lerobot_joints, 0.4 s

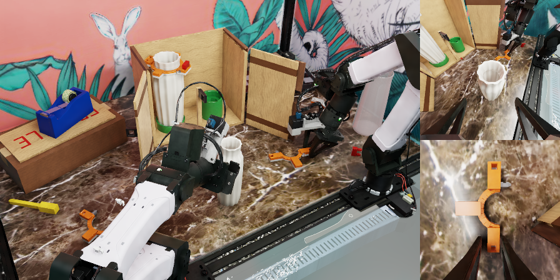R joints -3 75 31 -41 -22 -77, 192 -247 16, 10 39 -92, 96 -28 -1, 33. L joints -52 29 23 -23 7 4, 138 93 157, 43 -76 -49, -87 -50 0, 85. Camera -474 480 797, 67 -40 -62, -51 -86 0
{"right_j1.pos": -3.2, "right_j2.pos": 75.3, "right_j3.pos": 31.3, "right_j4.pos": -41.0, "right_j5.pos": -22.5, "right_j6.pos": -77.0, "right_grip.pos": 34, "left_j1.pos": -51.6, "left_j2.pos": 28.6, "left_j3.pos": 22.7, "left_j4.pos": -23.5, "left_j5.pos": 6.8, "left_j6.pos": 4.3, "left_grip.pos": 87}

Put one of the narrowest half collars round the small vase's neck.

{"right_j1.pos": -6.1, "right_j2.pos": 70.8, "right_j3.pos": 38.5, "right_j4.pos": -53.8, "right_j5.pos": -23.2, "right_j6.pos": -81.1, "right_grip.pos": 35, "left_j1.pos": -51.6, "left_j2.pos": 28.6, "left_j3.pos": 22.7, "left_j4.pos": -23.5, "left_j5.pos": 6.8, "left_j6.pos": 4.3, "left_grip.pos": 87}
